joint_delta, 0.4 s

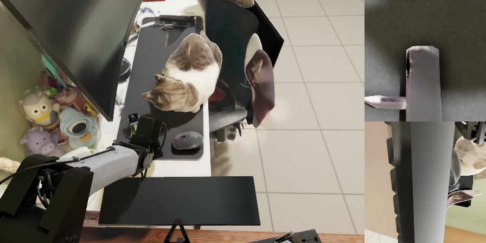R joints 103 128 64 -75 60 52, 92 22 44, 93 -17 -33, 33 -5 94, 93. L joints -29 105 50 -7 -19 -31, 371 92 16, 55 7 -83, 13 -99 0, 51. Camera 13 -4 695, 54 -5 -84, -17 -98 -5

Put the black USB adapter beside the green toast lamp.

R500500500500500500501 L500500498496498499491
